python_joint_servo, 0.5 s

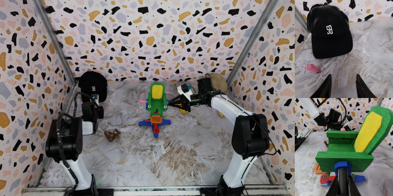R joints 9 108 82 -30 -72 -53, 387 -82 216, 4 96 -26, 100 -4 1, 13. L joints 6 105 43 34 1 8, 467 349 75, 88 7 -46, 3 -99 -10, 40. Camera -139 70 867, 65 -3 -76, -2 -100 3
right.servo_j([0.163, 1.878, 1.434, -0.530, -1.249, -0.932])
right.gripper.move(0.013)
left.servo_j([0.110, 1.834, 0.751, 0.585, 0.010, 0.145])
left.gripper.move(0.040)

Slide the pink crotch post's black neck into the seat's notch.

right.gripper.move(0.000)
left.servo_j([0.157, 1.855, 0.781, 0.552, -0.173, -0.049])
